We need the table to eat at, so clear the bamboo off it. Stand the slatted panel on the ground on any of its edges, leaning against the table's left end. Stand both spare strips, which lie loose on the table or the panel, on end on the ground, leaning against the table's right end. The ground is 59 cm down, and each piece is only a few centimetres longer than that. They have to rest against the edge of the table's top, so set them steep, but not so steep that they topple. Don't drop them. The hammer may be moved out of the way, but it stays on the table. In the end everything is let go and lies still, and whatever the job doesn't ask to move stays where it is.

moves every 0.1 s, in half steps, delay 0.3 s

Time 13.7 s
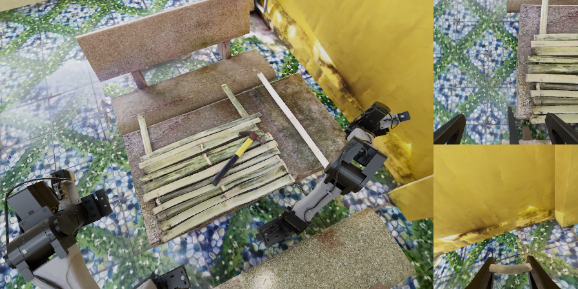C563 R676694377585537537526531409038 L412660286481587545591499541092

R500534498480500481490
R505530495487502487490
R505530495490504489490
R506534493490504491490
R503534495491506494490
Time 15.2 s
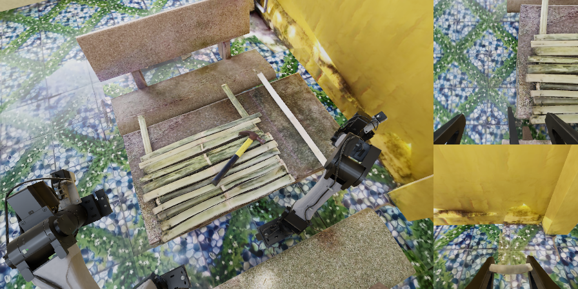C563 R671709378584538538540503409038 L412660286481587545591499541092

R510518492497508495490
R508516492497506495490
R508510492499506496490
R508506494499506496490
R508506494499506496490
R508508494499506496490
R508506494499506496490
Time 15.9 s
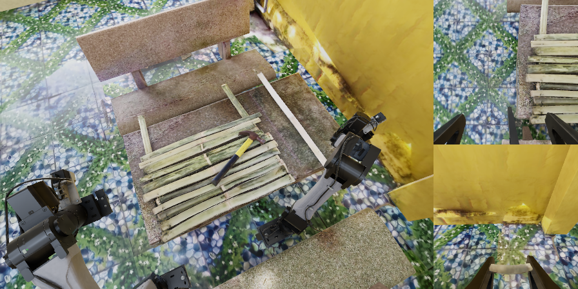C563 R671710378585538538540502408038 L412660286481587545591499541092

R508506494499506496490
R508508494499506496490
R508508494499506496490
R508508494499506496490
R506508493499506498490
R506510493499506498490
R506510493499506498490
R506508493
R505508495
R505506495
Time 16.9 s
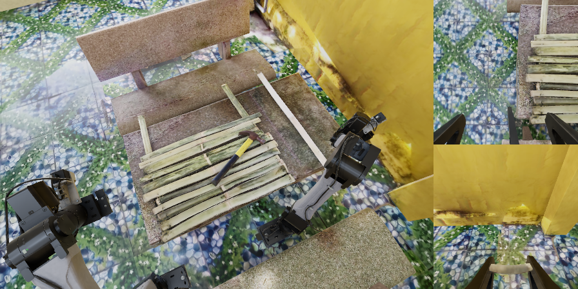C563 R671710378585537537539502408038 L412660286481587545591499541092

R505506495
R503506495
R503512495
R503516495
R503522495
R503524495498504500490
R501524494
R503518495
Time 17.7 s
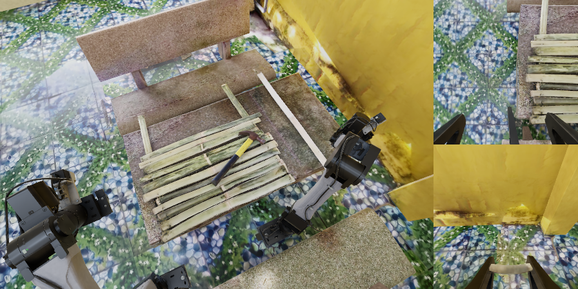C563 R671711377585537537539502408038 L412660286481587545591499541092

R503518495
R503520495498504500490
R501524494
R501522494
R503522495
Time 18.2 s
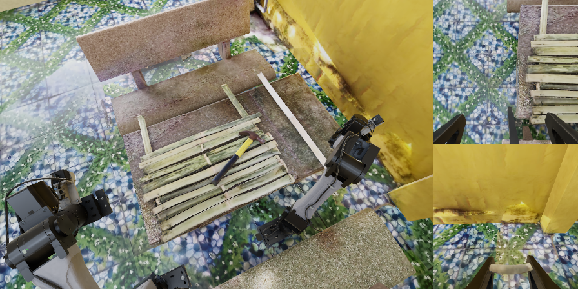C563 R671714377585538536539501408038 L412660286481587545591499541092

R503522495
R503520497
R503522495
R503522497
R503520495
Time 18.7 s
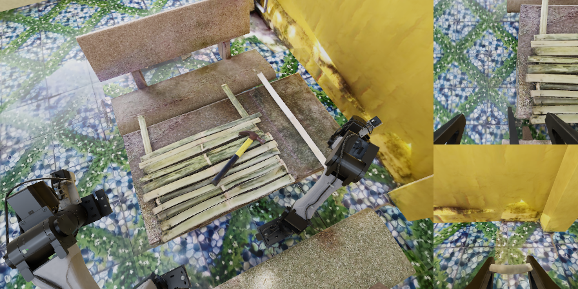C563 R671717377585539536539501408038 L412660286481587545591499541092

R503522497
R503522497
R503522497
R503522495
R503522495
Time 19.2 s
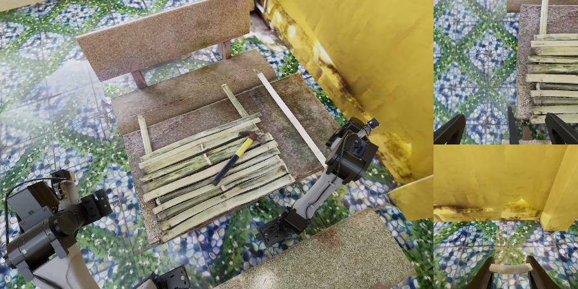C563 R671720377585539536539501408038 L412660286481587545591499541092

R503522495
R500500500500500500490
hold
hold
hold
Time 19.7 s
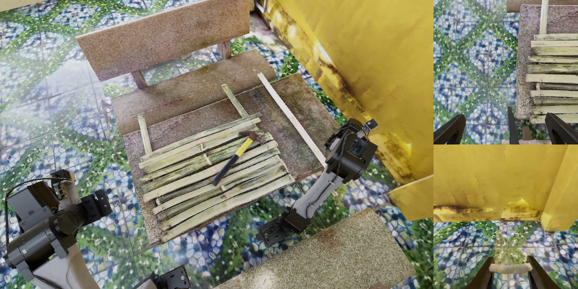C563 R671722377585538536539501408038 L412660286481587545591499541092

R495502497500500500490
R491504496
R481506492501500496490
R474508488
R471508485503502497490
R471508483503502497490
R477506484
R480506487502502499490
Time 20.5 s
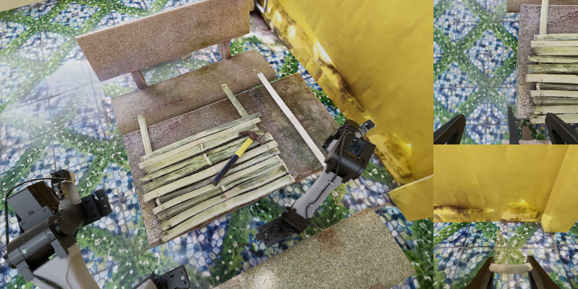C563 R668722377586536537539500408038 L412660286481587545591499541092

R488504491500502498526
R490504491500502500526
R490504491500502500523
R497498493
R502496492
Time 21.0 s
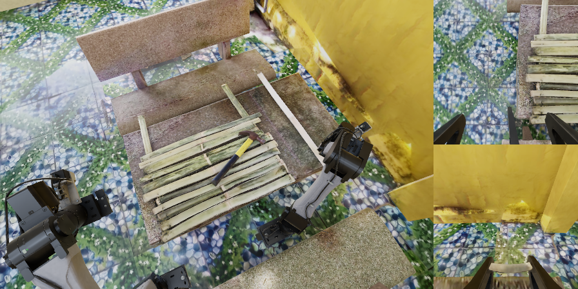C563 R665723375587534537539500408051 L412660286481587545591499541092

R502498492
R500498492
R493488488
R485480484
R468454478502502500508
R455424475502504499508
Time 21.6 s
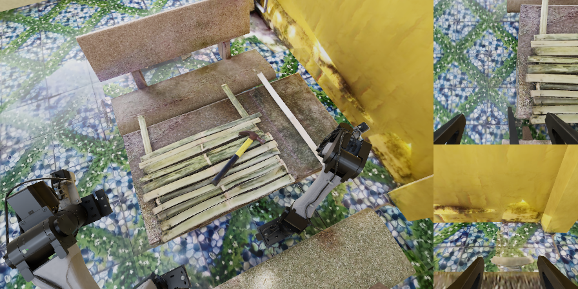C563 R664724375586534538540500408063 L412660286481587545591499541092

R454422467506508508506
R460440460507512516500
R475484449507518530500
R485520441506522543500
R488540440507524551500
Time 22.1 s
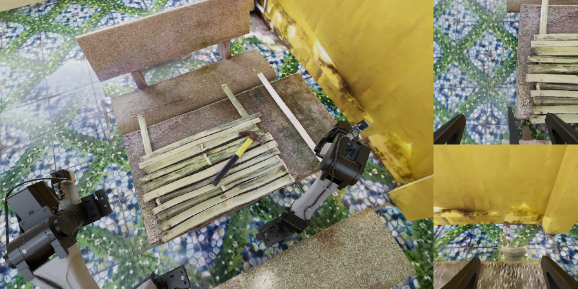C563 R657712373586531540541504409071 L412660286481587545591499541092

R489540440510524554500
R491526442514526555500
R492514449518526554500
R488502454521526552500
R484502455520526554500
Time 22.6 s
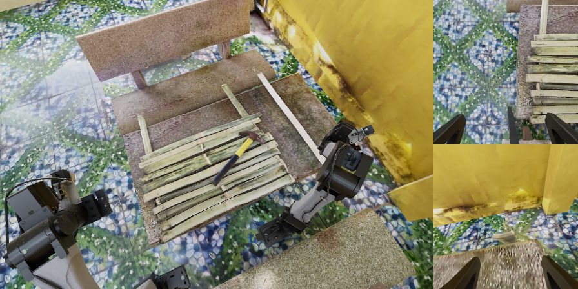C563 R653712366582547534528518406072 L412660286481587545591499541092

R478504454518528556500
R474504455518528556500
R468502453516528555500
R466502451516528555500
R464500452513530557500
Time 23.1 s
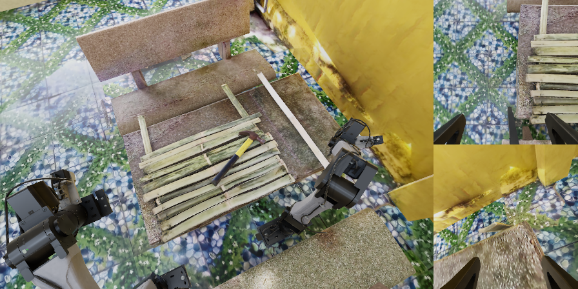C563 R652712360571564530507536407072 L412660286481587545591499541092

R462498452513530557500
R458498453513530557500
R454500452513530557500
R451498454513530557500
R450498458513530557500
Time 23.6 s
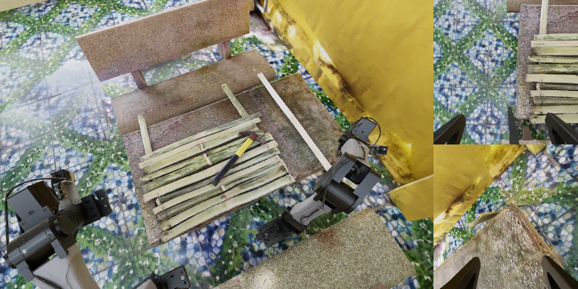C563 R647712355554579529481545413072 L412660286481587545591499541092

R450496459513528557500
R448496461513528557500
R447494463513528559500
R447492465513530559500
R446492467513530559500
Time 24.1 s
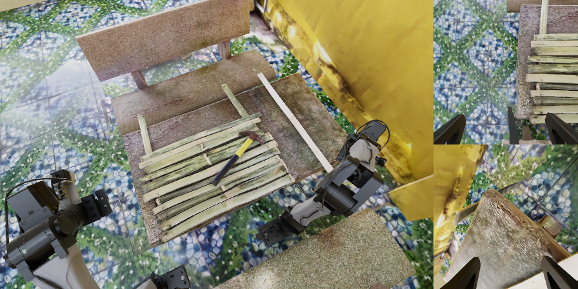C563 R641713349532590531452543424072 L412660286481587545591499541092

R444496466512528560500
R444498468511528560500
R444498468510528562500
R445498473511528560500
R447500473509526558500
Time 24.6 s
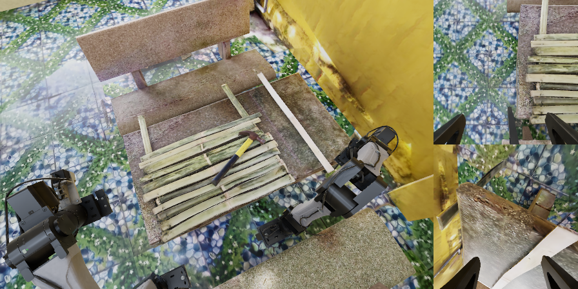C563 R637713346514592536432535436072 L412660286481587545591499541092

R450502476506520553500
R452506476505518550500
R452508476504518552500
R454508477503518550500
R454508477501516548500
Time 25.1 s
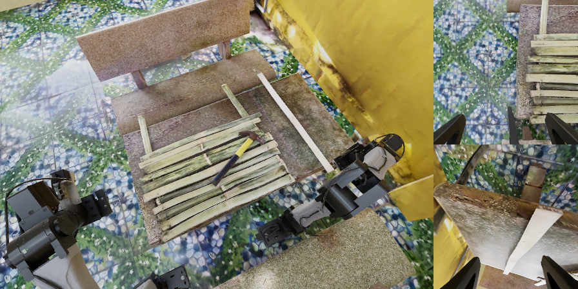C563 R632713344498590544418523448072 L412660286481587545591499541092

R456506477500514543500
R460506478497512538500
R462508479494510534500
R464510479493506529500
R466510480494506527500
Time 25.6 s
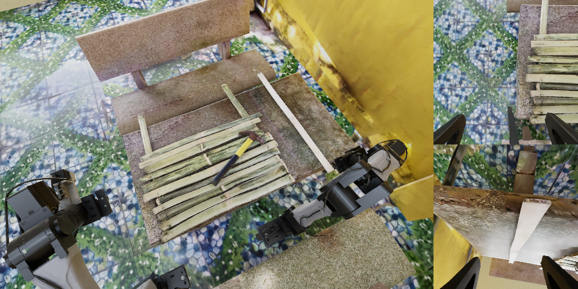C563 R630713343489586549412514455072 L412660286481587545591499541092

R466510480494506527500
R466510478492506527500
R468510478492506527500
R468510478492506527500
R468510478492506525500
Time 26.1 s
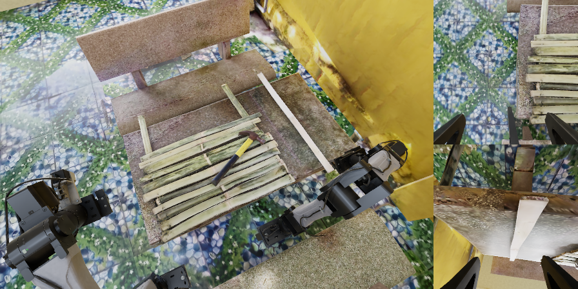C563 R629713343487586550411512456072 L412660286481587545591499541092

R468508478492506525500
R468508478492504525500
R468508478492504525500
R468508478492504525500
R468508478492504525500
R468508478492504525500
R472508481493504523500
R475504484494504517500
R482500490497502514500
R485498492498502510500
R485498492496502509500
R485498492496502507500
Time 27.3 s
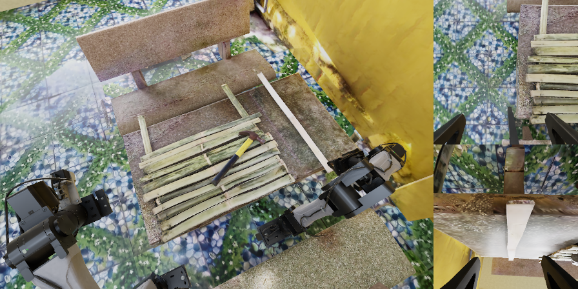C563 R627714341482586548410505457072 L412660286481587545591499541092

R485498492496502507500
R487498493496500507500
R487498493496500507500
R487498493496500507500
R487508493496500507500
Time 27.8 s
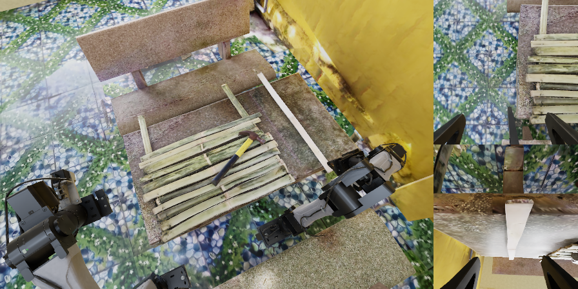C563 R627714341481585549409504458072 L412660286481587545591499541092

R488516491496500507500
R486540490496502507500
R486560490497502505500
R488574491497502505500
R495574495
R500562498
R500554498
R500538498
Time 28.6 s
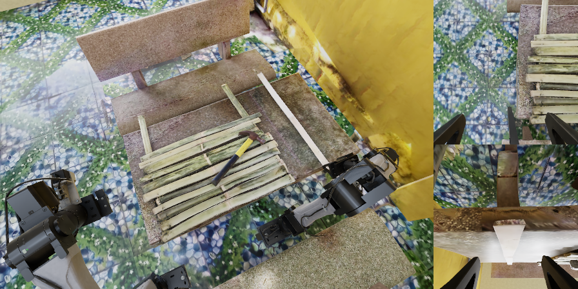C563 R625722340478586547409500458072 L412660286481587545591499541092

R500530498
R499518496
R495514495
R492512492499502504460
R490512491499500504460
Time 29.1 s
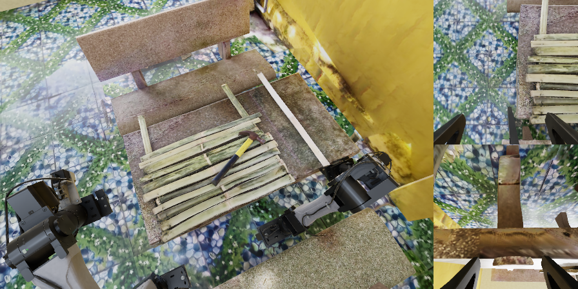C563 R626730340480585548409502458072 L412660286481587545591499541092

R488510491499500506460
R487510493497500505467
R487510493497500505468
R487510493497500505468
R487510493497500505468
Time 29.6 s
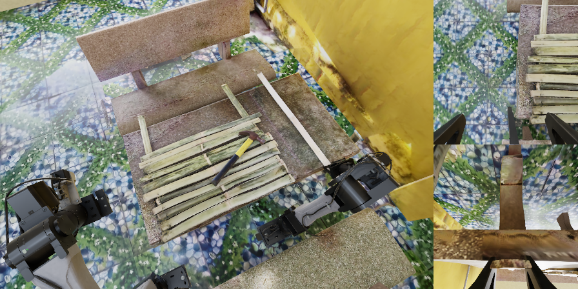C563 R626730340481585548409503459033 L412660286481587545591499541092

R487502493
R487494493
R489474493
R491452496499500504490
R506426508502502499490
R526402521507504489490
R556384542513506478490
R571378556515510471490
R552410543511508478490
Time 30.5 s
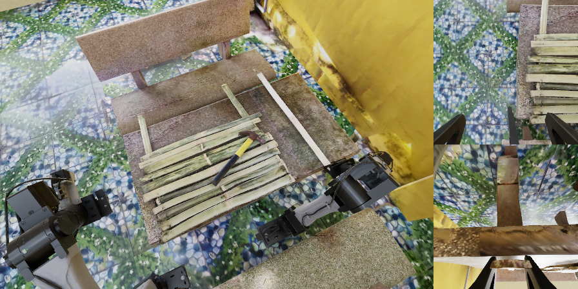C563 R627728340479586547409500459033 L412660286481587545591499541092

R521440525507504487490
R497464512503500495490
R495466511505498495490
R495466511505498495490
R495466511505498495490
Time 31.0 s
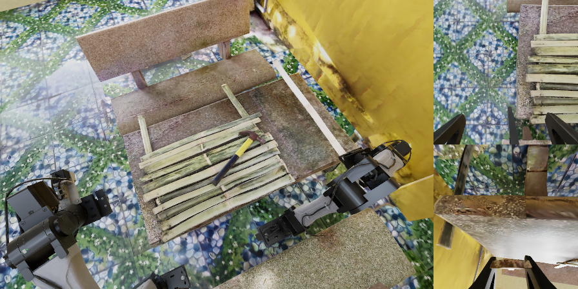C563 R637716346491585552407513464033 L412660286481587545591499541092

R495466513505498495490
R495466513506498493490
R495466513506498493490
R495466511506498493490
R497466512506498493490
R497466512506498493490
R495466511506498493490
R497464514506498493490
R497466514506498493490
R495466513506498493490
R495464513506498493490
R495464513506498493490
R497464514506498493490
R497464512508498494490
R497464514508498494490
R495464513508498494490
R497464514508498494490
R495464513508498494490
R497464514508498494490
R531438532508502481490
R566412551512506468490
R601390567512512456490
R615392570512514449490
R611414561507516452490
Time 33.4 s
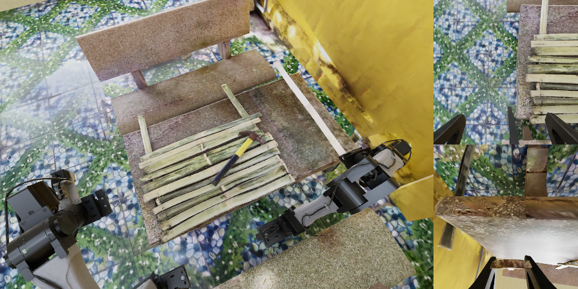C563 R639714347494585552407514465033 L412660286481587545591499541092

R601432551504514456490
R594436547502514457490
R596432547501512453490
R601426552500510449490
R591428548501508451490
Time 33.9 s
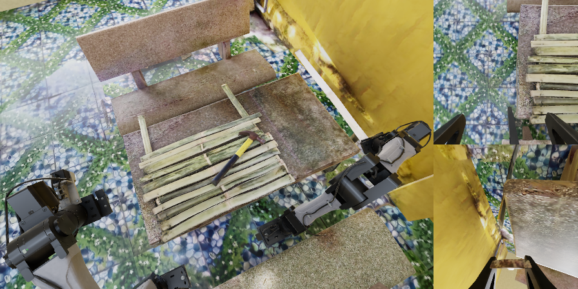C563 R658700356519583552412538473033 L412660286481587545591499541092

R595432551498506446490
R597434552493504441490
R579438547495502450490
R579438549492498445490
R580436552489496442490
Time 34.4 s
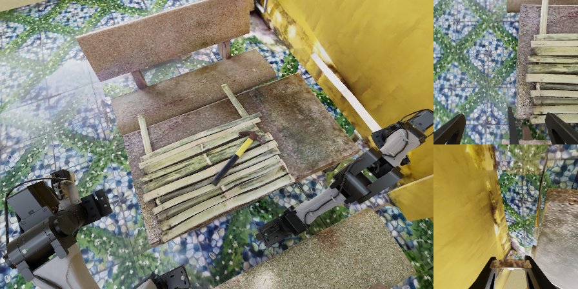C563 R671696361537580547419552474033 L412660286481587545591499541092

R582436560485494435490
R579440564481492432490
R565442563479490433490
R560440561477490433490
R549436561477490433490
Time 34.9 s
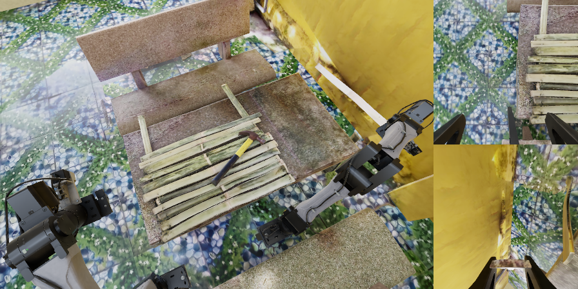C563 R682696368553576539433565464033 L412660286481587545591499541092

R541434563477488433490
R530432563476486435490
R522432563476486437490
R511438560473486438490
R501444558473486440490
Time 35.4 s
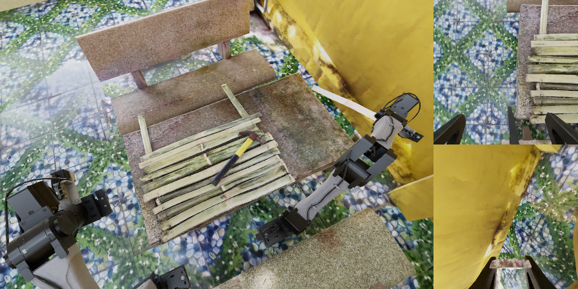C563 R687699377567567531457570443033 L412660286481587545591499541092

R492454553471484442490
R486462550470484446490
R483466547468486445490
R481464545470486446490
R477462544470486446490
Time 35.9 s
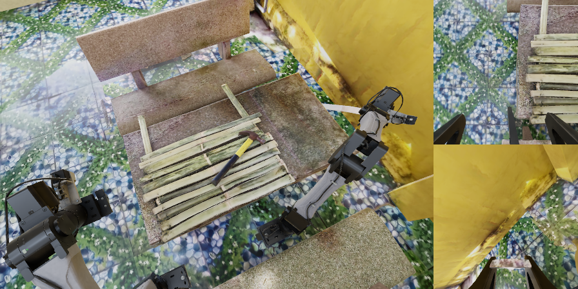C563 R684698387578555530485562423033 L412660286481587545591499541092

R476460542471486448490
R474460539471486448490
R469464538471486450490
R465468537468484451490
R459472535468484451490
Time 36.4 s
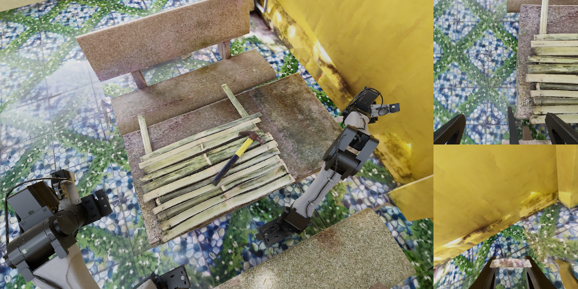C563 R677702394584546530510541409033 L412660286481587545591499541092

R458482531471486456490
R461486528474488461490
R474480523485494470490
R484480517491498475490
R491480510496500481490
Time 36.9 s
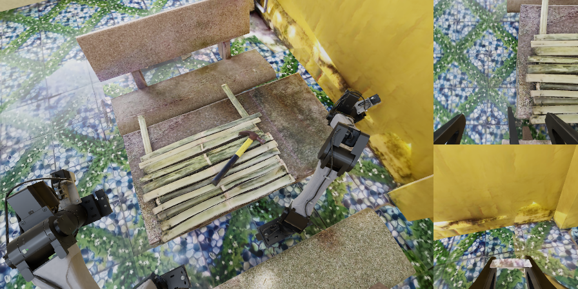C563 R667706400586538534532513406033 L412660286481587545591499541092

R492484508500502484490
R490486508501502486490
R489486510503504486490
R491484510505504487490
R494482509507504487490
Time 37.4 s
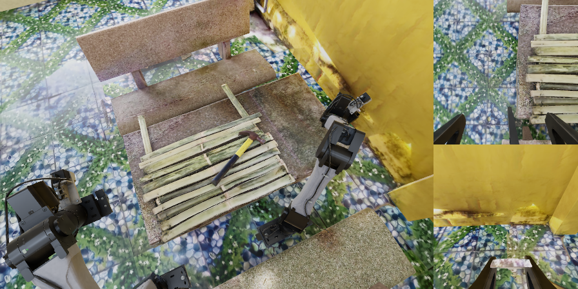C563 R664711401586538535538500407033 L412660286481587545591499541092

R496482507507506489490
R497482505507506489490
R498478508509506490490
R498474508509506488490
R498470508509506488490
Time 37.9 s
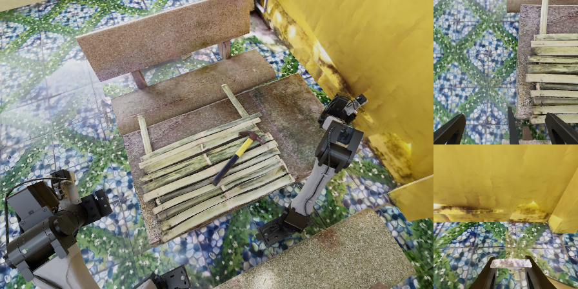C563 R663714402585539535539498408033 L412660286481587545591499541092

R498468508509506488490
R498468508509506488490
R498468508509506488490
R498468508509506488490
R498468508509506488490
R498470508509504490490
R501474504508504492490
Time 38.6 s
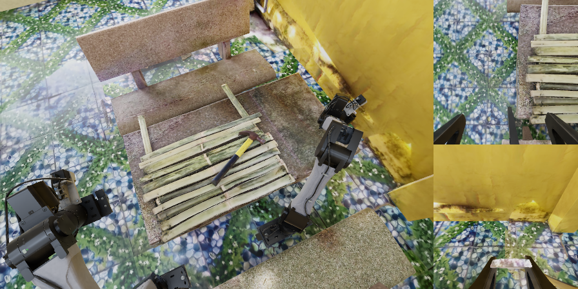C563 R662715401585540534539497408033 L412660286481587545591499541092

R504482501506502493490
R506486499505502495490
R504488501
R504490501
R504492499
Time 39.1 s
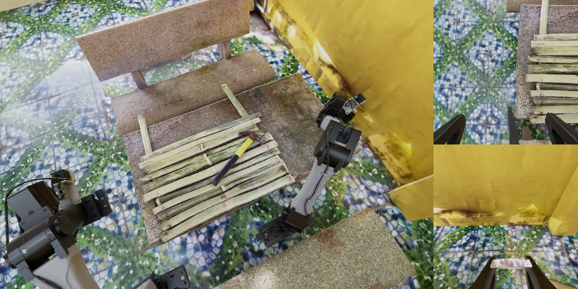C563 R662713403587536534537498407033 L412660286481587545591499541092

R504492499
R502492499
R502492499
R502492499
R502492499
R504492499
R504492499
R502492500
R502494500
R502494499
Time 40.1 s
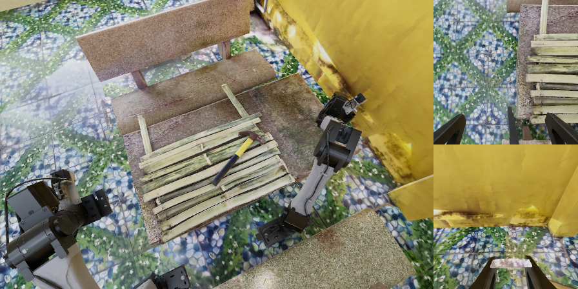C563 R662712403587535534537499407033 L412660286481587545591499541092

R502494500
R502500500
R500504500
R500510500501500502490
R500518498
R500522500
R498522500
R498520500501500504490
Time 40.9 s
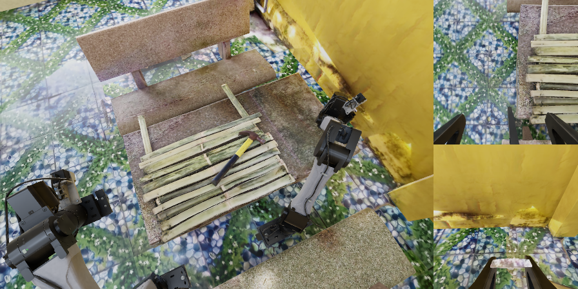C563 R662712403587534535537499407033 L412660286481587545591499541092

R498520500
R500518502505500505490
R500518502505500505490
R498522501505498505490
R498522501505498503490
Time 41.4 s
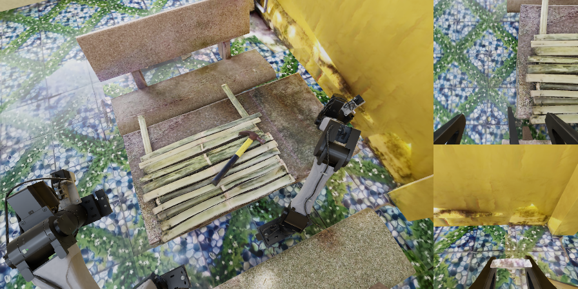C563 R662715402587535534537498407033 L412660286481587545591499541092

R499522504505498503490
R499522506505498503490
R501522506505498503490
R501518506507498504490
R499518506507498504490
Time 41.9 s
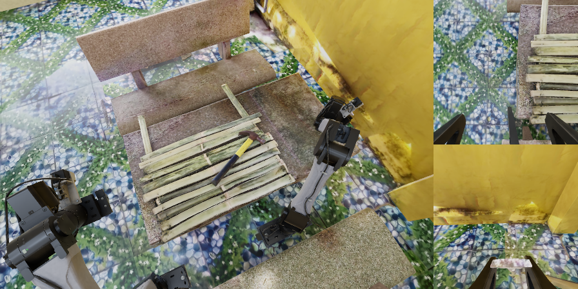C563 R662719402587536534537498407033 L412660286481587545591499541092

R499520506507498504490
R499518506505498503490
R499520506505498503490
R499522504505498503490
R499520504505498503490
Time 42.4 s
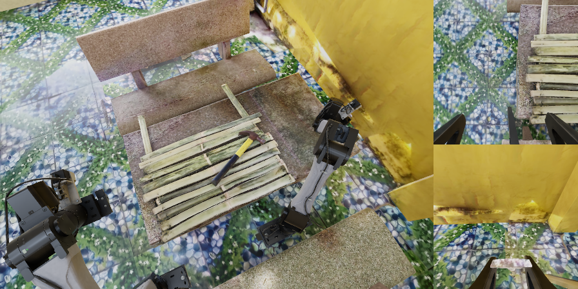C563 R662722402587536533536499407033 L412660286481587545591499541092

R499520506505498503490
R501520506505498503490
R501518506505498503490
R501520506505498503490
R501524506505498503490
